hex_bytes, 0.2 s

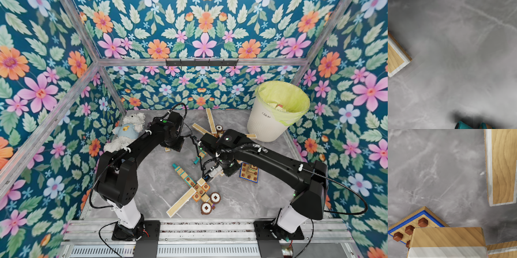R 150 623 271, 22 97 14, -55 1 83, 31. L -102 673 412, 5 97 24, 95 3 -32, 56. Camera 799, 0 78 62, 100 0 0

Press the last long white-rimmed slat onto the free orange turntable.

A4C84F8CC7C5817703FEC9EE64A8DD8A687559A62F
